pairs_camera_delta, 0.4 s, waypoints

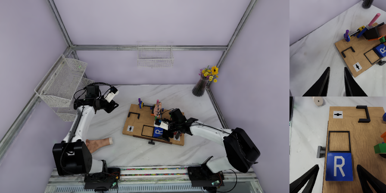R 104 233 851, -64 38 66, 19 -76 62, 87. L -192 48 820, 45 3 89, 76 52 -40, 34. Camera 883, 1 -63 -77

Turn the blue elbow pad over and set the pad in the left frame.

R: position x=-2 y=+7 z=+11 rotation rx=-0.6 ry=+0.2 rz=+0.0 grip=+1 | L: position x=+0 y=+0 z=+0 grip=-1
